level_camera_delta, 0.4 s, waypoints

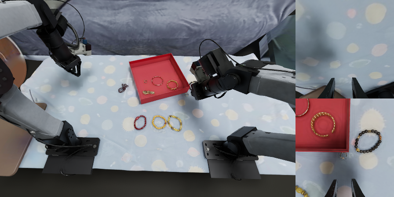R 210 474 302, -12 92 37, 95 0 31, 25. L -320 428 379, 0 100 -3, 81 -1 -58, 30. Camera 548, 0 87 50, 100 0 0

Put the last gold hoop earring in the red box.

R489559528500500500506 L500500500500500500501
